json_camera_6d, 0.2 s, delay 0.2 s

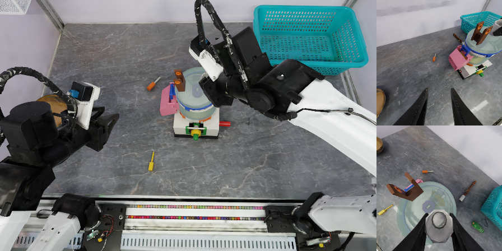R 54 -114 561, -36 -23 90, 74 -67 12, 38. L -202 -28 547, 39 -49 78, 89 40 -20, 41. Camera 693, -3 -38 -92
{"right": {"position": [0.054, -0.114, 0.561], "rotation": [-0.575, -0.707, -0.411, 0.736, -0.667, 0.119], "gripper": 0.038}, "left": {"position": [-0.202, -0.028, 0.547], "rotation": [0.219, -0.775, -0.593, 0.893, 0.404, -0.198], "gripper": 0.041}}

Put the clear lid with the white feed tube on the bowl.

{"right": {"position": [0.051, -0.114, 0.562], "rotation": [-0.571, -0.700, -0.428, 0.731, -0.671, 0.123], "gripper": 0.000}, "left": {"position": [-0.202, -0.027, 0.547], "rotation": [0.219, -0.775, -0.593, 0.893, 0.404, -0.198], "gripper": 0.040}}
